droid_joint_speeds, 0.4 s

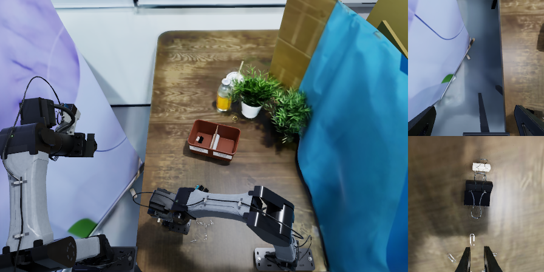R joints 72 111 78 -50 0 -7, 114 52 51, 3 10 -99, 98 -19 1, 17. L joints 12 77 97 -84 5 11, 274 352 312, 46 0 -89, 0 -100 0, 92. Camera -111 -20 965, 55 -1 -84, 0 -100 1

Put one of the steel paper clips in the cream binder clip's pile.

[0.00, 0.00, 0.00, 0.00, 0.00, 0.01, 0.82, 0.00, 0.00, 0.00, 0.00, 0.00, 0.00, 0.00]
